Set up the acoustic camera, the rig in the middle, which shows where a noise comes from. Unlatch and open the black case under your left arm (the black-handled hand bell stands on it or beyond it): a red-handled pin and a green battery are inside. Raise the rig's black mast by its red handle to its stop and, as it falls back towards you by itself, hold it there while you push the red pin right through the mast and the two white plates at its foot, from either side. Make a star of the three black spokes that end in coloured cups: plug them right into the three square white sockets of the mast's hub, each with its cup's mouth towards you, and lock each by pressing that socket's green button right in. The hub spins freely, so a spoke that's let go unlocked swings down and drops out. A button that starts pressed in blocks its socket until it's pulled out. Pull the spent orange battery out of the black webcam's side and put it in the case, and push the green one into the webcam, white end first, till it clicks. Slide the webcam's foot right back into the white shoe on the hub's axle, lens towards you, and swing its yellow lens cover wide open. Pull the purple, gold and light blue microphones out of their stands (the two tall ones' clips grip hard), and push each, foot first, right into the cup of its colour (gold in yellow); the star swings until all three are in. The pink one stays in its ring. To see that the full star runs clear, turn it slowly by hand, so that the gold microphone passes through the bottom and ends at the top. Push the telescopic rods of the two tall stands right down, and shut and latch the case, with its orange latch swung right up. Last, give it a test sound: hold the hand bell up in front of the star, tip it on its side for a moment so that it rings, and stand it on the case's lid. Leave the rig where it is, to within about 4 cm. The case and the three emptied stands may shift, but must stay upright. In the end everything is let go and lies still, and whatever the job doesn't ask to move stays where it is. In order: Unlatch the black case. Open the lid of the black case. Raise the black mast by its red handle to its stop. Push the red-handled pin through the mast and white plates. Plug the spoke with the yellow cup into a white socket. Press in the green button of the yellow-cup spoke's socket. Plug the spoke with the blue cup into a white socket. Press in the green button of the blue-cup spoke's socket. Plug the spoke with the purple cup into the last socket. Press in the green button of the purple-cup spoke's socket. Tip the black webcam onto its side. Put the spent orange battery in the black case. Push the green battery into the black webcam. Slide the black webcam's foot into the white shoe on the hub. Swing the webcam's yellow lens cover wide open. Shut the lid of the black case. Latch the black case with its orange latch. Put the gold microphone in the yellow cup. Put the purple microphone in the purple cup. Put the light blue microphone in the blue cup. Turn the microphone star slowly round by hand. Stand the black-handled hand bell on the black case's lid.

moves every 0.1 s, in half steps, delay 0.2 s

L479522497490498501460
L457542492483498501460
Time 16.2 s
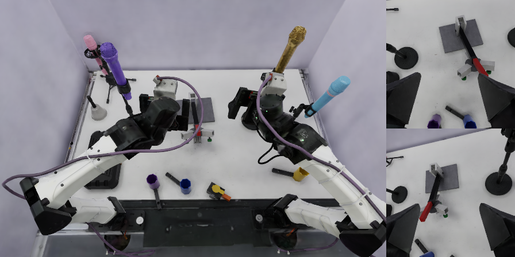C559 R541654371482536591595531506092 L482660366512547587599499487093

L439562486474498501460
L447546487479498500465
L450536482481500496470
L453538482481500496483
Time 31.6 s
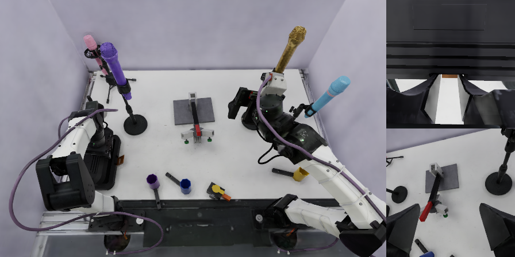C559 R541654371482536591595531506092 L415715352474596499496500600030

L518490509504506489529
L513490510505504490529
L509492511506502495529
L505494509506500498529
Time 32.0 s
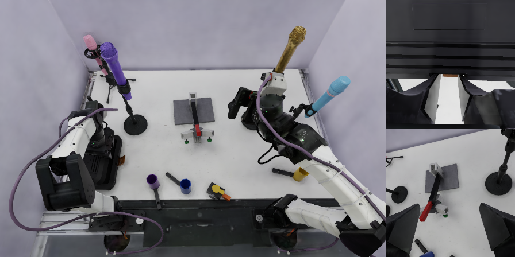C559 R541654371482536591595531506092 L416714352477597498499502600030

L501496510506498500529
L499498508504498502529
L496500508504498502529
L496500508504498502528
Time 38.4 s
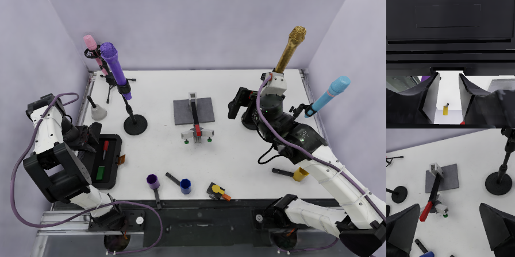C559 R541654371482536591595531506092 L405702352505600498499502600016

L507496515509500495500
L507496515509500495500
L507496515507500496500
L508472512506502495500
L506450508505502496500
L505442506504516505500
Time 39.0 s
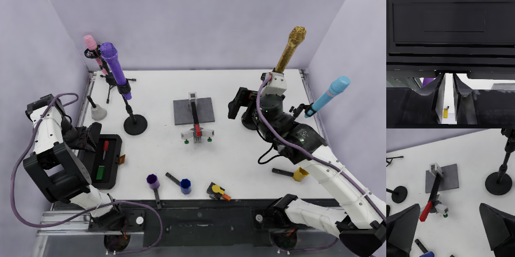C559 R541654371482536591595531506092 L405702352505600498498502600014

L510450497500530513500
L517468489497542518500
L517476486495550522500
L510474487498554528500
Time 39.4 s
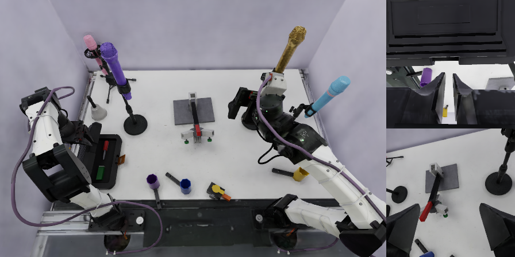C559 R541654371482536591595531506092 L405695354502600501504499600014

L502470487501554533500
L499466490504556536500
L498466491505556537500
L495468491505556537500
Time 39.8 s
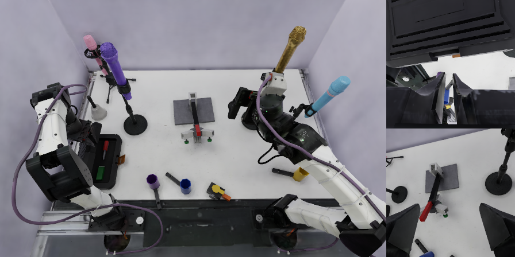C559 R541654371482536591595531506092 L407693353492600499527503596014

L492474494505554537500
L490478495503554537500
L493484495503554537500
L492486499503554537500
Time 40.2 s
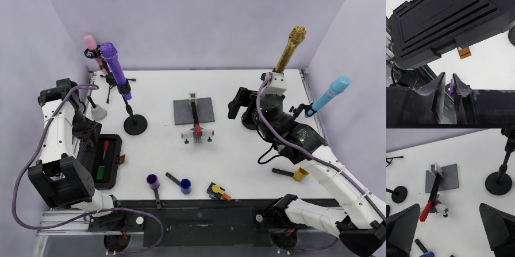C559 R541654371482536591595531506092 L409689352478597505549506587014

L490490501504554539500
L487490506504554539500
L483494511505554540500
L483498517507554539500
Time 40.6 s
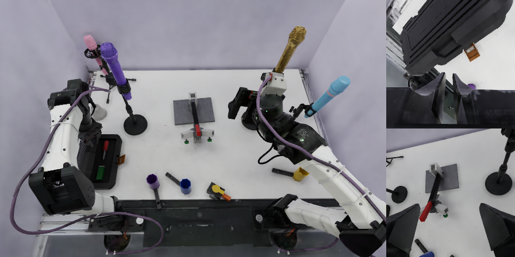C559 R541654371482536591595531506092 L410689352468594511567514573014

L483500520507554539500
L481500524507554539500
L481500527509554539500
L480500530509554539500
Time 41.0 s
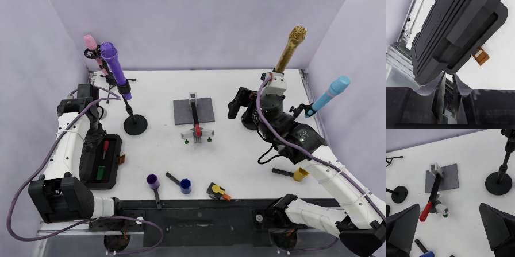C559 R541654371482536591595531506092 L409691352459589520580524555014

L482500531509554539500
L484496534512554539500
L484496534512554539500
L486496536512552539500
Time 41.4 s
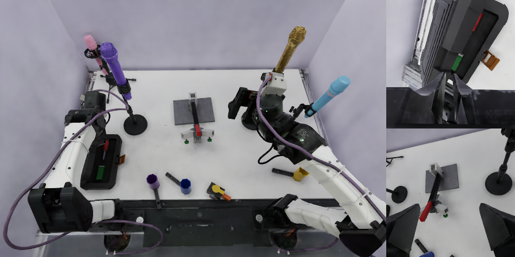C559 R541654371482536591595531506092 L408694354454583531587535534014

L486492536513550537500
L487488534513540531500
L490488535513540531500
L492488533513542531500
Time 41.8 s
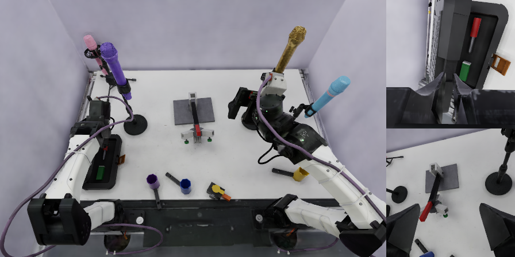C559 R541654371482536591595531506092 L407697356452577542588546515014

L495488531510536528500
L494484526511526522500
L496480527512516514500
L498482520512510511500
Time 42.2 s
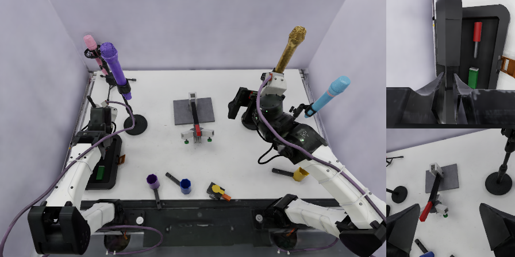C559 R541654371482536591595531506092 L406698358453572550584554502014

L499486514509506508500
L500488513509506508500
L499488511509506508500
L501488510508504506500
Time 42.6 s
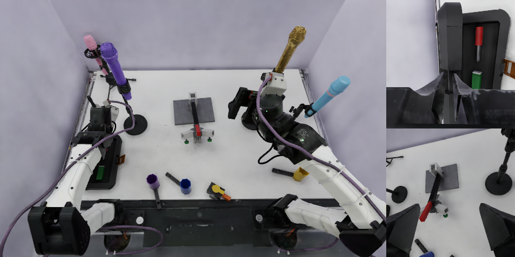C559 R541654371482536591595531506092 L406697359453571552583555500014

L498488507507502505500
L498492504
hold
hold
